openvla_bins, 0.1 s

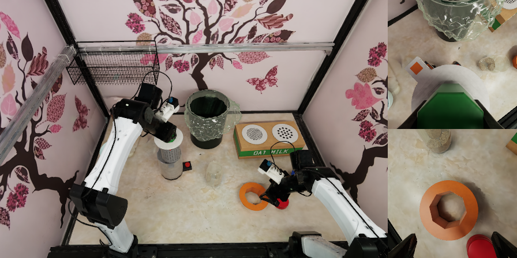R 293 239 821, -45 38 81, 63 -50 59, 91. L -98 14 777, 31 26 91, 82 42 -40, 56. Camera 905, -1 -65 -76

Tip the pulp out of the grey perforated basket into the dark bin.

123 126 127 131 122 130 255 135 133 124 128 135 128 42
